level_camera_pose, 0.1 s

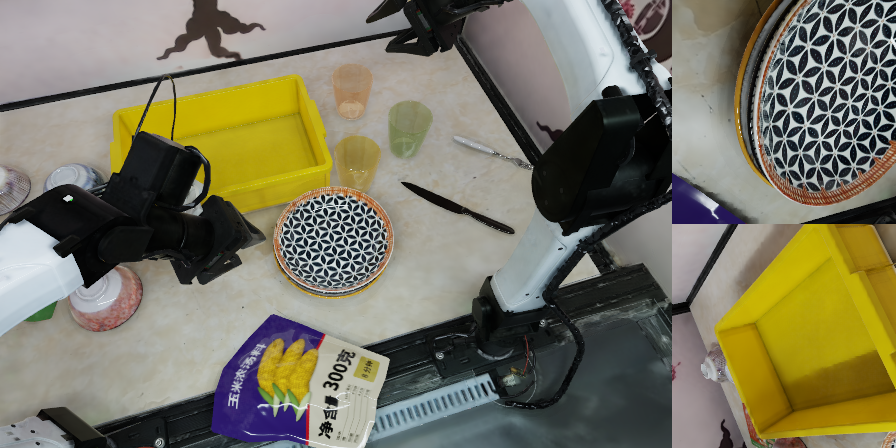R 70 407 551, -70 65 28, 60 76 -25, 45. L -127 554 279, 48 83 29, 71 -56 42, 46. Camera 711, 0 87 50, 100 0 0
R518602388430565528560576475045 L468638320548583529571444542046

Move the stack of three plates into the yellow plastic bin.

R518602388430565528560576475046 L471645322553577535566436540046
